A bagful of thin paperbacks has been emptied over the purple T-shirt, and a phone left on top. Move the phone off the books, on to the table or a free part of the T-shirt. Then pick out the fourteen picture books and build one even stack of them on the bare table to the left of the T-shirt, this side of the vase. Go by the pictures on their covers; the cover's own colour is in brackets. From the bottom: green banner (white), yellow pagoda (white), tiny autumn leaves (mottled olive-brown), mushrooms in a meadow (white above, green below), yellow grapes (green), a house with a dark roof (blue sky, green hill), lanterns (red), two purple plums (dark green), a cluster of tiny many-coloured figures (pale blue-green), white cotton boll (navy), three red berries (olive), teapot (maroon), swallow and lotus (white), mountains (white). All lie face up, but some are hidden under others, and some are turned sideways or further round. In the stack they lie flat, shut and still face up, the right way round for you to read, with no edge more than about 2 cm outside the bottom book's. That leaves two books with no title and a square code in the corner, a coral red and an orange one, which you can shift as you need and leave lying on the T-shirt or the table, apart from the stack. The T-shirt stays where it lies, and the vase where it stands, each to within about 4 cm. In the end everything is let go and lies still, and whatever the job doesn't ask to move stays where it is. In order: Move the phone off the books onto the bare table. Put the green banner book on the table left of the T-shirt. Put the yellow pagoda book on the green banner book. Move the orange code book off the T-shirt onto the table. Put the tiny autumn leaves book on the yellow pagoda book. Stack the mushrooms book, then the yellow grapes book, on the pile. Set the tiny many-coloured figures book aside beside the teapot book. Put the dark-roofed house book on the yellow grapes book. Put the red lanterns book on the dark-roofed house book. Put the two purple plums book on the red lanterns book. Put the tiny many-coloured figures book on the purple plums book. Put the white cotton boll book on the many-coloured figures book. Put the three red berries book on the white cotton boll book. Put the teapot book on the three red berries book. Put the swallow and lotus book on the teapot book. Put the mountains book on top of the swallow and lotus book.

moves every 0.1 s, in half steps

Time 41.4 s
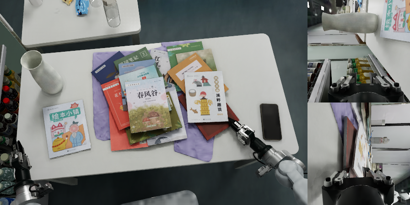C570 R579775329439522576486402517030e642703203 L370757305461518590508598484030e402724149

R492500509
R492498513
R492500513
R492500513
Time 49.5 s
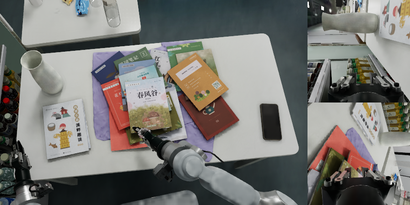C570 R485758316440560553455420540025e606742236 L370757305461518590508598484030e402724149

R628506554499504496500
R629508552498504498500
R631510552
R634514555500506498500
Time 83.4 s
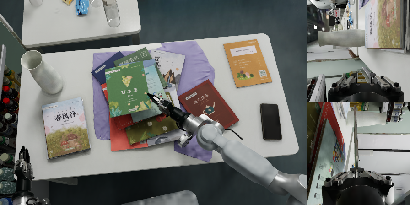C570 R495757351424514563488401508005e620726247 L379760298477525594504597475026e413726139

R379486437 L458488539512474500500
R381482442 L466496530508478499500
R379484439501496504495 L476498520504486499500
R381490440 L488504512502492498500
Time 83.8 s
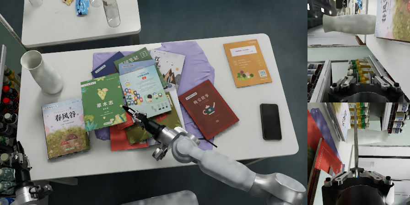C570 R467757336422515561488401509005e606737249 L371756305461517591507598484026e417735147

R384492442502498502495e420550502 L493506505
R382494442500496502495e415548499 L500508502
R390500445 L500508500
R397504451 L500508500
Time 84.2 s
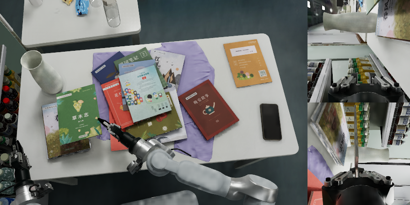C570 R444758324421515559488401509005e589745250 L370756305460517590507599485026e417736148

R416502460500498500495 L500506500
R432498469 L500508498
R460496487 L500506498
R471494491 L500504500
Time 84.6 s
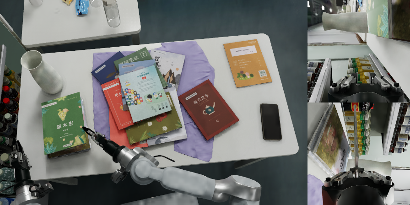C570 R431760317420516558487401509005e579748250 L370757305460517590507598484026e417736148

R489494502
R497490506
R503490509
R503490509
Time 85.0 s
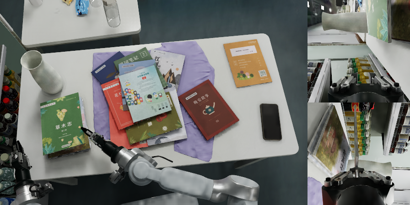C570 R430759317420516558487401509005e577749250 L370757305460518590507598484026e417736148

R501492506
R501494504
R502496502
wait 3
R500504500
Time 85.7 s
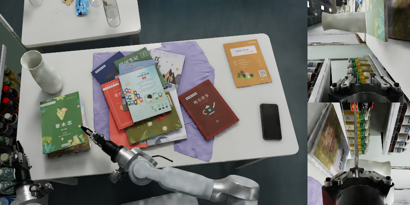C570 R430759317420515558487401509005e577749250 L370757305460518590507598484026e417736148

R500508500
R500522500498498500495
R498534498496496499495
R500542498496496497495 L515500509498504500500
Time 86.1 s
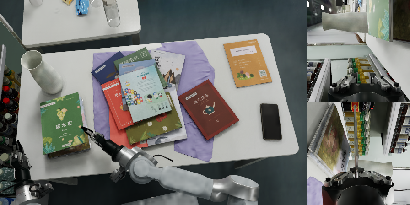C570 R430761318419515557488401509005e577749250 L370757305460518590507598484026e417736148

R500542498498496498495 L529502519496506501500
R500540498490496488521 L562498542494514501500
R501542496484498477521 L587500560492520501500
R496526497485498473517 L601496571490524500500
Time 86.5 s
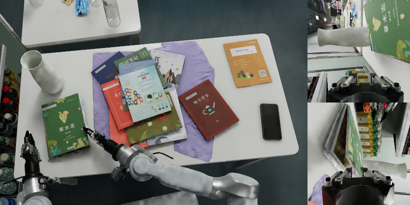C570 R431770318421529554476404517023e578747252 L383759314470524592505597476026e413737154

R494526497485498473505 L604498574490526500500
R519502493492498486500 L604494574490526500500
R550486491 L604498574490526500500
R580480498493514493500 L606496574490526500500
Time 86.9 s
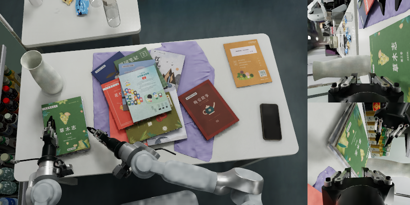C570 R438770319426539554468408522026e581745256 L404760329487532594500595467026e407739167

R587470500488526488500 L605500572490524500500e475508583
R591460504488530488500 L604496574490524500500e480508590
R605478515486536485500e515516464 L602500574488524500500
R614482523486534487500e517520452 L604498574490526500500
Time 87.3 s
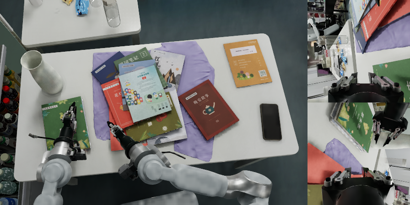C570 R459764322445552566466414539026e587744253 L425760343503541591494591460026e405741185

R613488514483528493500 L604498574490526500500
R621488526491518494500 L601500573490524500500
R619492526495510495500e565498445 L602498574490524500500
R624502523498498498500e580494419 L602500574488524500500
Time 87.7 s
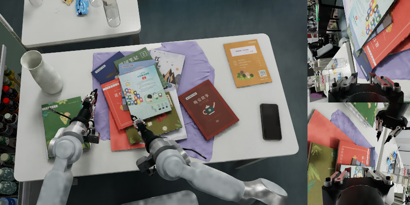C570 R482761327453557568467418547026e599742245 L446761357518549585485587454026e408743206

R622506520500490502500 L602498574488524500500
R633510528506480503500 L597500570490522500500
R627506527509470506500 L593502568490522500500
R627520527509468506500 L577506555490518498500
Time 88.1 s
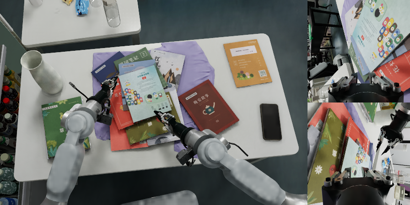C570 R503760331440551561465414537026e621731232 L464762369530555578478584450026e415741225

R615530525509468508500e581418458 L561504546492514499500
R598544522505474507500e547446474 L540508528494510499500
R580548519503480505500 L525504517496506499500
R553540512502488502500 L511504506
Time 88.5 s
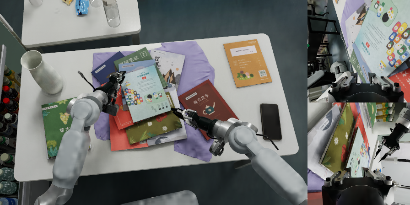C570 R521763335423541549465409522026e633719227 L472763376535558573474582448026e419739235

R539532507498494500500 L510500502
R518520499 L506500499
R512514502 L506500499
R504508499 L506498499
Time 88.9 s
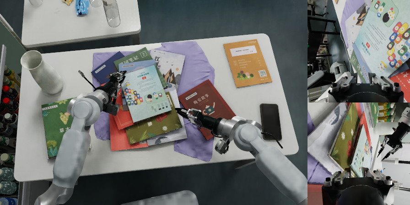C570 R524766336422541547465409521026e633718228 L473763376536558573474581448026e420738235

R502508498 L506498499
R502508498 L504498499
R504510499
R502508498
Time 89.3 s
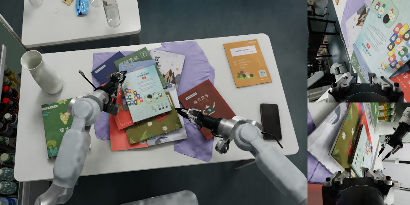C570 R525766336422542547464409522026e633718228 L473763376536558573474582448026e420738235

R500506498
R500504498
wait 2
R494510501504500503500 L502518500
R487518504505500507500 L506534501
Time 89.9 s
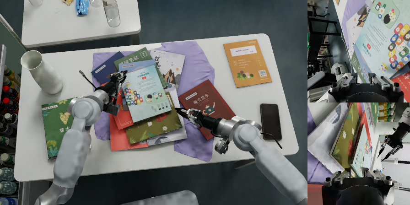C570 R524767337422540548466408520026e632719227 L474764376536557573475582449026e420739235

R485526503503500509500 L504544499
R489526506505502507500 L502538498
R495514505 L500530500
R500506502 L500526500
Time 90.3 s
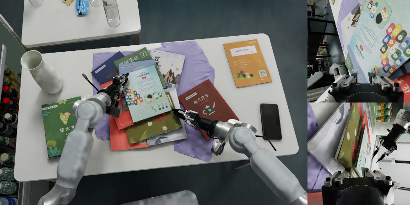C570 R521771337420535549470406518026e629724227 L475770376536558573475582448026e421740234

R493500507 L498516500
R485500514 L496508499
R488498510 L498506500
R490498508 L498506500
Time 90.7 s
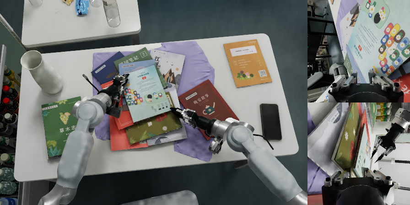C570 R519771339420535549470406518026e628725228 L475771377537558573475582448026e421740234

R488500510 L498504500e490494500
R486498510 L498504500e488494500
R488500510 L498504498
R488500510 L498504498
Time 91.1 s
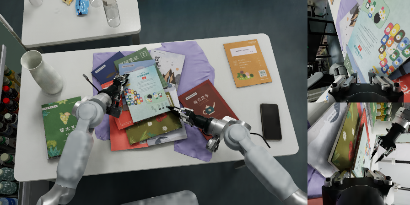C570 R516771340420535549470406518026e626727230 L475771377536558573474582449026e420739234

R488498510 L498504500
R492498509 L498504500
R497496506500500500474 L498504498
R499496504500500500474
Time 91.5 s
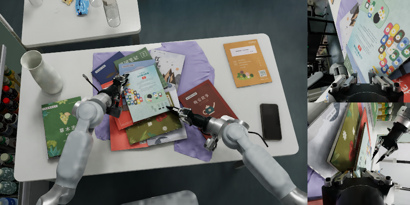C570 R515772341421536549469407519015e625728231 L474771377536557573475582449025e420739234

R497492504502500502485 L498504498
R498494502502500502486 L500504498
R498494502500500500486 L500504498
R498496502500500500486 L500504498500500500505
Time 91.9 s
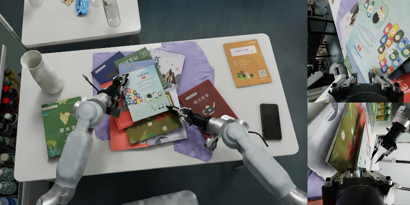C570 R515771341421536549470407519014e625728231 L474771377536557574475582449026e420739234

L500504498500500500505
L502504498
L501506496
L501506496
L503506496
L503506496
L503506496
L503506496
L501496494
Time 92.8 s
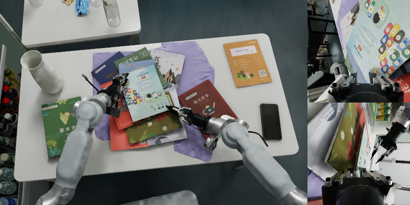C570 R515771341421536549470407519014e625728231 L474771377536557574475582449028e420739234

L499484492
L482466476
L466448465
R502496498501500504490 L441448455
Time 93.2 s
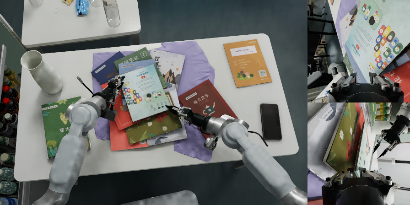C570 R515770342420534549471406518014e625728231 L469766370536559573474581447030e415739229

R502488498505500507490 L435460445
R505480497508500514490 L440476448
R505470497513500521490 L455478459
R505468497514500523490 L472480475
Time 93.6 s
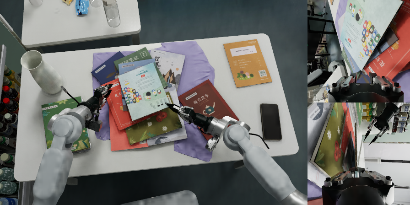C570 R514763342417519552483402509008e625729228 L457763360536559573474581447030e406738219

R505466497512500525492 L482484487
R551468501506504513493 L497484495
R597472505500510502492 L500486500
R621484508501512496492 L502486502
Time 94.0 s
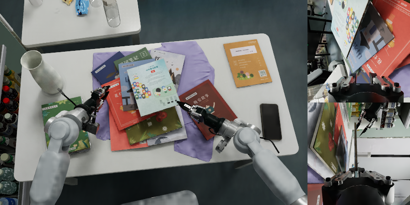C570 R527756342418511556491401506008e629724224 L456763359536558573474581447030e405737217

R615494503500510498492 L501488504
R620508501496510497492 L501488504
R625510506497512495492 L501490504
R625512506498512498492 L502492502
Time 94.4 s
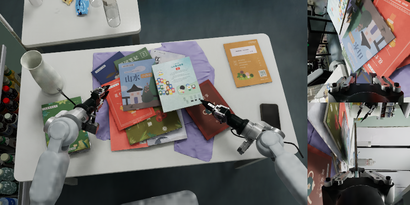C570 R551756343422512562490401507008e637713218 L456762359536558573475582448030e405737217

R623514504498512498492 L502494502
R621518506497512495492
R615516507496512497492
R597512505498510498492
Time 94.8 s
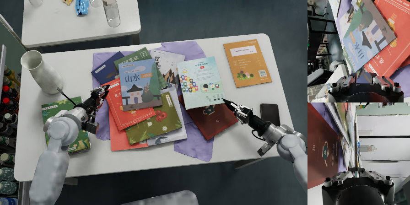C570 R574759344428514568490401510008e641705216 L456761359536558573475582448030e405737217

R579512502498508498492e515462507
R553506501e512466510
R535508500
R514506499
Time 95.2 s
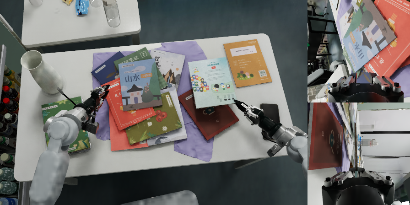C570 R583760345430515570490401510008e643701217 L456761359536558573475582448030e405737217

R506500501
hold
hold
R502502500 L485500491502496500500
R502506500 L471498481504492501500
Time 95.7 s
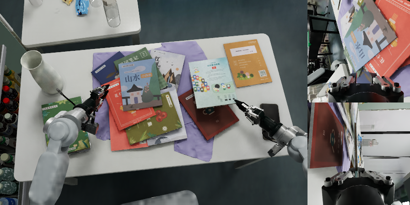C570 R583761345430515570489401510008e643701217 L455761359535556575476583449030e404737214

R502518500498502498492 L435502458508482501500
R500528500 L411500443512476500500
R500532502 L399504431514472501500
R502534502e492516513 L397502428514470501500
